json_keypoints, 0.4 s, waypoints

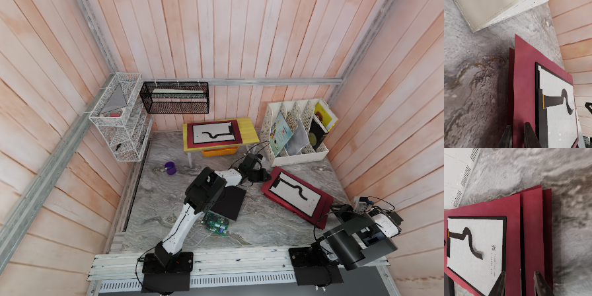R 170 -432 87, 69 16 -71, -49 -62 -61, 26. L 363 -179 49, 9 -86 -50, -37 -49 79, 12. Camera -104 103 896, 62 -4 -78, -4 -100 2
{"right": {"points": [87.3, -451.0, 171.9, 181.4, -417.8, 101.4, 158.7, -446.5, 72.9]}, "left": {"points": [352.7, -75.9, 108.5, 357.4, -187.2, 61.1, 369.0, -171.6, 36.2]}}

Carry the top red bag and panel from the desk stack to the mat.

{"right": {"points": [60.7, -451.0, 140.4, 172.4, -427.3, 97.0, 154.4, -451.4, 62.1]}, "left": {"points": [350.6, -77.7, 124.1, 358.6, -186.9, 72.9, 369.7, -172.2, 51.2]}}
